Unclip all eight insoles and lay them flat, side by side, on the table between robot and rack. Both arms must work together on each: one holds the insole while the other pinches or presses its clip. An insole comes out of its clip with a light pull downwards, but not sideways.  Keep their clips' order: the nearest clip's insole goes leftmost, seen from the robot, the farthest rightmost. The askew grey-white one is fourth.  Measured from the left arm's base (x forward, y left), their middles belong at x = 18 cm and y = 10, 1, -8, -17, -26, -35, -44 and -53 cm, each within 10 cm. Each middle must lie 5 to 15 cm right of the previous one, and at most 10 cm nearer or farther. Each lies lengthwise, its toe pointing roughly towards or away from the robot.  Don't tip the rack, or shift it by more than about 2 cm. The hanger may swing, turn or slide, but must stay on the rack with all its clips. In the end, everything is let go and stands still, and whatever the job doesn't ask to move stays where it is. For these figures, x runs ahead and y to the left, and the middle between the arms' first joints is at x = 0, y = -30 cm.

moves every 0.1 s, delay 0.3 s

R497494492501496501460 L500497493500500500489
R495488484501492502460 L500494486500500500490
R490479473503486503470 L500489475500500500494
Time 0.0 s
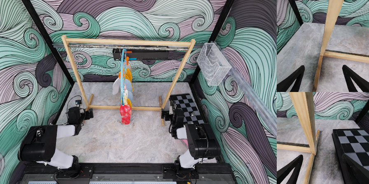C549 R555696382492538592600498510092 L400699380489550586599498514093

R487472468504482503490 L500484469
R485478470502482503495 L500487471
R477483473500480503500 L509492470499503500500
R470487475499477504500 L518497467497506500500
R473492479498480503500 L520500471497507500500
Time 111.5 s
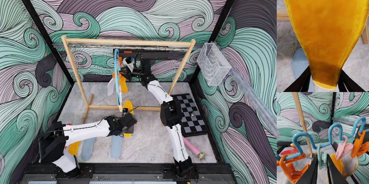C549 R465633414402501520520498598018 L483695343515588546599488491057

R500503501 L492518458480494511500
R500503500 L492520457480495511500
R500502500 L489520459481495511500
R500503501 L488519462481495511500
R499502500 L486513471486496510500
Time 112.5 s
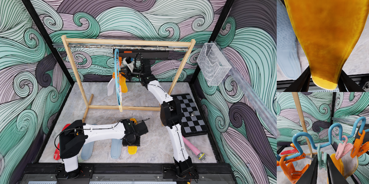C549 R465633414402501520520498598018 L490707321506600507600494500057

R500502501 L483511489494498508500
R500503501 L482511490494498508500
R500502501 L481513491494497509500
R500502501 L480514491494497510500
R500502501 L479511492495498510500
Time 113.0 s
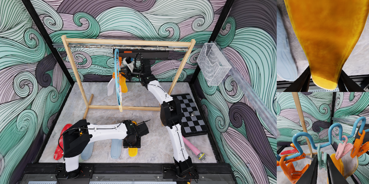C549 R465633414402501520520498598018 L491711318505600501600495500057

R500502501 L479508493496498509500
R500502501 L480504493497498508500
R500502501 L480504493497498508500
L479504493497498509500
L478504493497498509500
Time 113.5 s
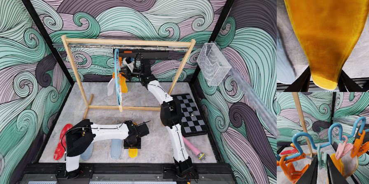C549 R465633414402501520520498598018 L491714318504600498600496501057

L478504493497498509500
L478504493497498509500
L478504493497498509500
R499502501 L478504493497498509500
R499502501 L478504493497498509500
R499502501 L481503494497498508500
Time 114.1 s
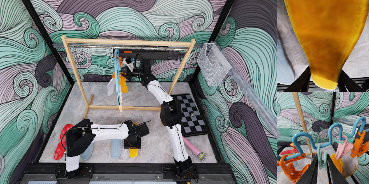C549 R465633414402501520520498598018 L492714318505600498600495501057

R500502501 L487501496498498506500
R500502501 L491500497499499504500
R500502501 L492500498499499503500
R499502501 L493500498499499503500
R499502501 L493500498499499503500
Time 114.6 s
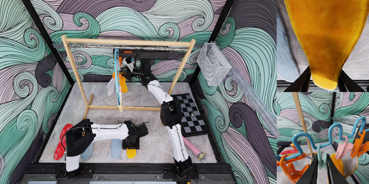C549 R465633414402502520520499598018 L488715317500600496600500502057

R500502501 L493500498499499503500
R500502501 L493500498499499503500
R500502501 L494500498499499503500
R500502501 L494500497499500503500
R500502501 L494500497499500503500
R500502501 L494500497499500503500
R499502501 L494500497499500503500
R500502501 L494500497
R500502501 L495500498
R500502501 L497500499
L498500499
R499502500
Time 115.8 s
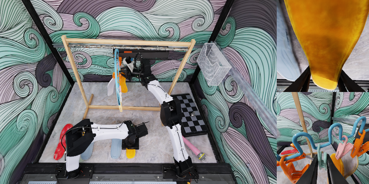C549 R465633414402502520520499598018 L487715316498600495600502502057

R499502500
hold
R500501503500500501525 L500492501502501500515
R501500505500500501525 L500484502504502500515
R501497505501500501515 L497470507509504499510
R501488503503500501500 L495457512514507497500
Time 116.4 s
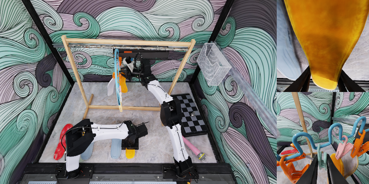C549 R465633414402502520520499598023 L486715316497600495600503502060

R501479501505500502500 L499458512513506496500
R506473498507500503500 L492460517515508496500
R511475497507500503500 L483467522517510497500
R513477497507500503500 L479471523517510498500
R520476495507500503500 L475470526519511498500
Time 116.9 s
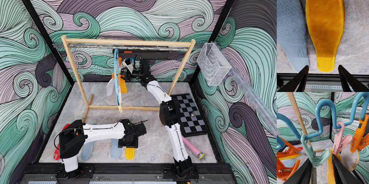C549 R464638415402505520520504598043 L483706318497600503600503499072

R524468492509500504500 L477472530520511497500
R525461489510499504500 L478475529519511498500
R519451488513499505500 L488480523515508497500
R515447487514499506500 L493482521514508497500
R511450487514499505500 L493484518513507497500
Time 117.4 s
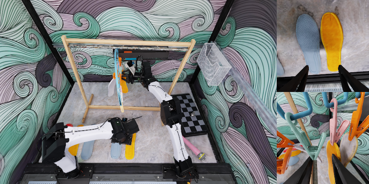C549 R468645417402509520521509597043 L474698324499598520599503489072

R510455488513499505500 L492484518512506497500
R511457490512499504500 L494483518512505497500
R511458490511499504500 L497484516511505497500
R510457490511499504500 L497486514510505497500
R510457490512499504500 L497487513509504497500
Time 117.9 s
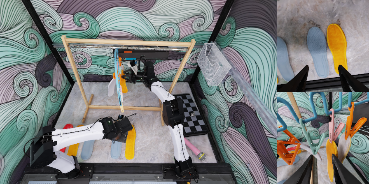C549 R472643416402507520521508597043 L468694329501595531598505482072

R509458489511499504500 L497486514509503496500
R510459490511500504500 L498486514509503496500
R509459490511500504500 L499488512508503497500
R508458491512500504500 L502489510507502497500
R507456491512500504500 L503490508506502497500
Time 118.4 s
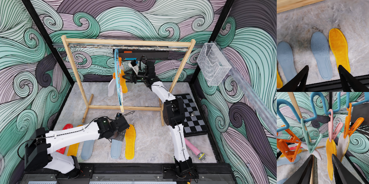C549 R473643415402507520520508598043 L465691332503593536597505478072

R507456491512500504500 L503491507506501497500
R507456491512500504500 L503491507506501497500
R507456491512500504500 L503491507506501496500
R507457491512500504500 L504491507505501496500
R506460492511499504500 L504490507505501496500
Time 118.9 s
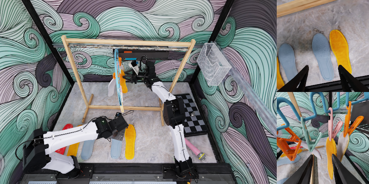C549 R473643415402507520521509597043 L465691332503593537597506477072

R504472494509499503500 L505490507505501496500
R502485497505499502500 L505490507505500496500
R501491499503500501500 L505490507505500496500
R501492499503500501500 L505490507505500496500
R501492499503500501500 L505490507505500496500
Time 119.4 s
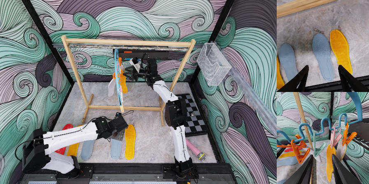C549 R475634413402503520520501598043 L464691332503593538597506476072

R501492499 L505490507505500496500
R501492499 L504491506505500496500
R501492499 L503493505504501497500
R501493499 L502496503
R501493499 L501499502
R501493499
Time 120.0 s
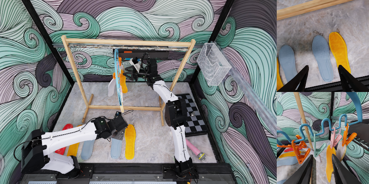C549 R475634413402503520520501598043 L465689334506591541597504477072

R501493499
R501493499
R501493499
R501493499
R501494499
R501494499
R501494499
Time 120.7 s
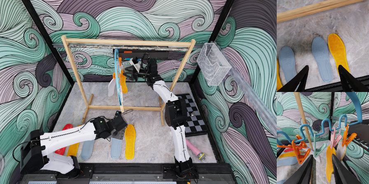C549 R475634413402502520520500598043 L466688334507591542597504476072

R501495499
R501495499
R502501497501501501500 L489494508505502500500
R503508495501503502500 L479486516511505500500
R504511494501504502500 L476481519513507499500
R506520492501506503500 L478475523517510499500
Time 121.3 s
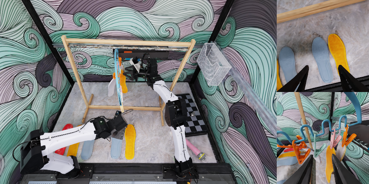C549 R475633413402502520520499598043 L466688335507590542597504476072

R507526491502508505500 L481474526518512499500
R506524492502508505500 L484479522516511500500
R506523492504509506500 L488476523517512500500
R506522491505510507500 L491474524517513500500
R506521489505510506500 L492476524516512499500
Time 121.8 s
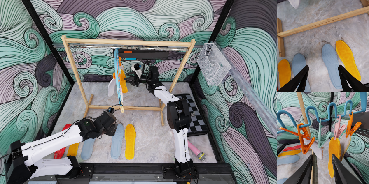C549 R478643408403501524524501597043 L454682342511582556595507471072

R507522489506511507500 L496474524517513498500
R507523489506511507500 L500472524518515498500
R505521488505510507500 L503473522516515498500
R503522488505510507500 L506469524518515497500
R501526489505511508500 L509466525519516497500
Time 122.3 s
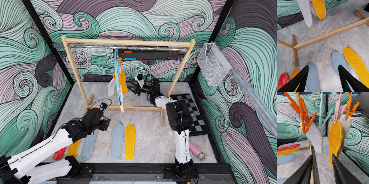C549 R482657404406497534534501594043 L445674350515570570592515465072

R501529490504511507500 L510468523518516497500
R496539491502511507500 L514464524519516496500
R492547493501512507500 L518462525520517496500
R491547494500512506500 L519464522519516496500
R481541497499512506500 L522462524520516496500
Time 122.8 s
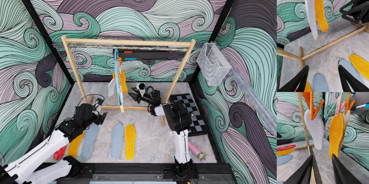C549 R484665398411488544544498590043 L441666360523556580588523459072

R474532500500512506500 L526460526521517496500
R473525503500511506500 L525461524519515496500
R468519507500510505500 L527455525521516496500
R466514513500511504500 L528447527524516496500
R471512513500510503500 L526446525523515495500
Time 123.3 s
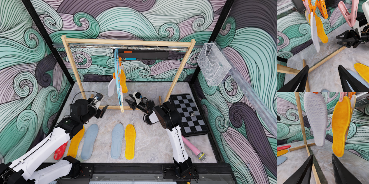C549 R476679394417482552553499585043 L444657369534540585583531453072

R469515514498509502500 L526444526525515495500
R471521515496509500500 L526444525525516495500
R475523516495508499500 L524448522523515495500
R478523514494508498500 L522452520523514496500
R483523513494507498500 L520456516521513496500
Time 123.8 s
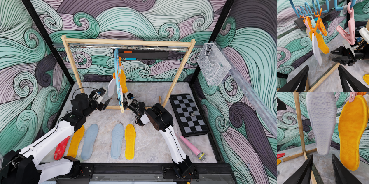C549 R463676396422473557559500581043 L450649378545524586577539449072

R485522513494506498500 L519460515520512496500
R487524511494505497500 L517463513518512496500
R489525509494505497500 L515466509516511497500
R489526508495504496500 L513468507514510497500
R489526507495503497500 L512471506513509497500
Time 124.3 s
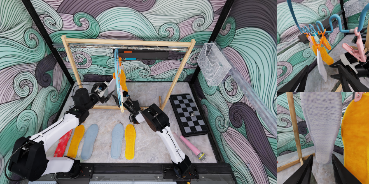C549 R456673400427470561564501577043 L454641387554509584573546449072

R489526506495503497500 L512474506512508497500
R490526506495503497500 L511477507512508498500
R489526505495503497500 L511478506511508498500
R491527504495502497500 L509478504510507498500
R492528503495502496500 L509479501508506498500
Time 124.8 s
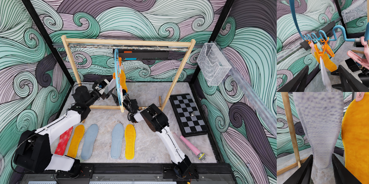C549 R454671403429470564566502575043 L456637391558500581570550450072

R494529502495501496500 L508481499507506498500
R494528502496501496500 L508483499506505499500
R494527502496501497500 L507485499505505499500
R494527502496501497500 L507485500505504499500
R494527502496501497500 L507485500505504499500
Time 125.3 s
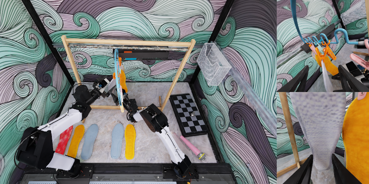C549 R453671403430470564567503574043 L456635392560496580569552450072

R494527501496501497500 L507485500505504499500
R494527501496501497500 L507486500505504498500
R495524501496501497500 L507486500505504498500
R496517500497501498500 L507486500504504498500
R496514500498501498500 L507487500504504499500
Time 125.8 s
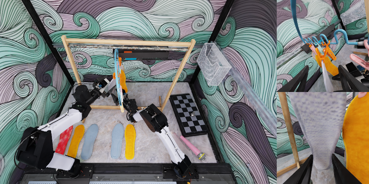C549 R452673404430471565567503574043 L456635392560495580569553451072

R496514500 L507488500504504499500
R496514500 L507488500504504499500
R496514500 L507488500504504499500
R496514500 L507488500504504499500
R497513500 L507488500504504499500
R498510500 L507489499503504499500
R500505501 L505492499502503499500
L504496499
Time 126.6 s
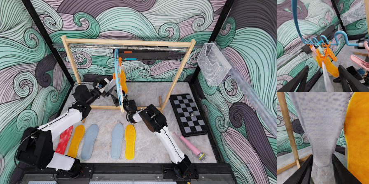C549 R452676404429473566568503574043 L457634392561494579569553451072

L503499499
L502499499
L502499499
L502499500
L502499500
R500501500500500500537 L502498504500501498472
R500500500500500500536 L502497508499501497472
R499498502500500500519 L504497509499501498484
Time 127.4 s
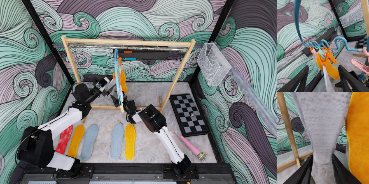C549 R451678404429475566568503574043 L458631392562492578568554451072

R497497504 L505497508
R494495507 L507497509
R494496508500501501500 L509498510
R495499507 L508501509
R496501505 L508502507
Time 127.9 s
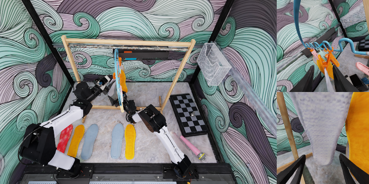C549 R451677404429474566568503574079 L459630395563491577568554451044

R495502504 L508502506
R495500504 L509501507
R494499504 L507501507
R494499504 L507502507
R493499504 L507502507497500499500
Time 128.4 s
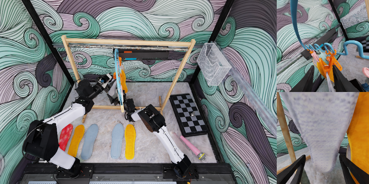C549 R449675407430473567569503573079 L461630398563490577568554450044

R495500502 L505502506497499499500
R496500500 L504503504497499499500
R497501499 L502503502497499499500
R497501499 L502503502
R497501499 L501503502
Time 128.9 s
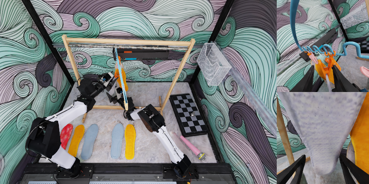C549 R448675409431473567569503572079 L463629401564490576568554450044

R498501498 L501503502
R498501498 L501503502
R498501498 L501503502
R498501498 L501503502
R498501498 L501503502
